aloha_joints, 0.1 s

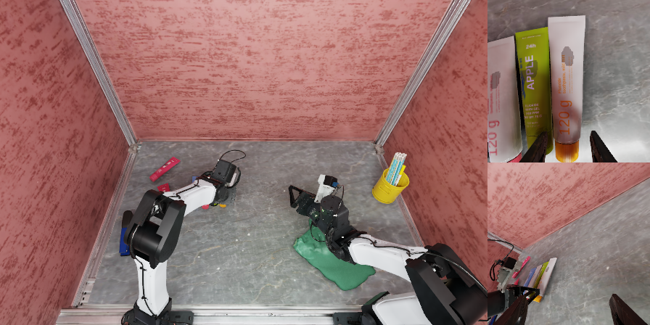R joints 28 81 28 36 5 43, 366 -128 162, 89 37 -28, 12 -78 -62, 76. L joints -24 112 72 -23 -8 -13, 421 135 45, 46 -7 -89, -16 -99 -1, 40. Camera -113 64 898, 64 0 -77, 0 -100 1
[-0.416, 1.957, 1.261, -0.408, -0.136, -0.233, 0.42, 0.489, 1.415, 0.495, 0.633, 0.093, 0.753, 0.80]

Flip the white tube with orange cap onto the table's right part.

[-0.420, 1.994, 1.247, -0.337, -0.136, -0.245, 0.41, 0.489, 1.415, 0.495, 0.633, 0.093, 0.753, 0.79]
